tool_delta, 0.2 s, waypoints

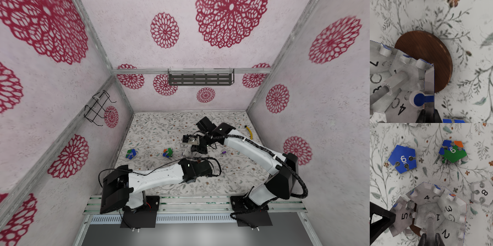R 44 603 298, -54 84 0, 2 1 100, 10. L 36 692 222, 8 89 45, -13 46 -88, 8. Camera 799, 0 77 64, 100 0 0

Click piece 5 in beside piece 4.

R482495509503493503490 L498501500500500500492
